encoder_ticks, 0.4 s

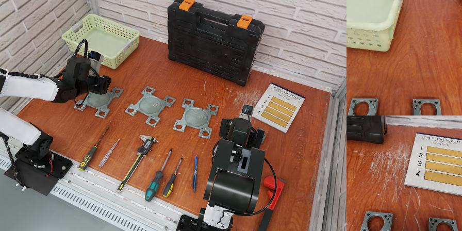R joints 1 84 19 41 6 -2, 371 -286 81, 91 -2 -41, 1 -100 7, 91. L joints -11 72 25 14 -13 -8, 350 277 91, 83 7 -55, 8 -100 -1, 61. Camera -236 -295 882, 55 25 -80, 42 -91 0
2065,2999,2264,2516,2121,2030,91,1921,2869,2334,2203,1899,1955,61

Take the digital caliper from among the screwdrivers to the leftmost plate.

2065,2999,2264,2516,2121,2030,91,1618,2880,2547,1673,1788,1645,60
